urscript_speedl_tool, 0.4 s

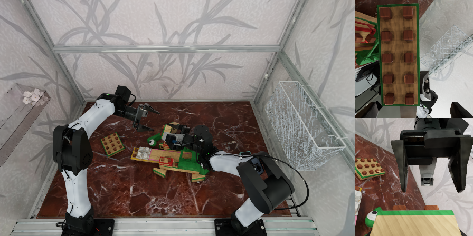R -49 662 474, -84 12 53, 32 -68 66, 64. L -106 642 520, 93 34 -12, 34 -71 61, 78. Camera 876, 0 77 64, 100 1 0

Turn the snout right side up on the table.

speedl(in_tool([-0.005, 0.000, 0.002, 0.00, -0.01, -0.01]), a=5) # right
rq_move(194) # right
speedl(in_tool([0.002, -0.004, 0.003, 0.01, -0.01, -0.02]), a=5) # left
rq_move(41) # left
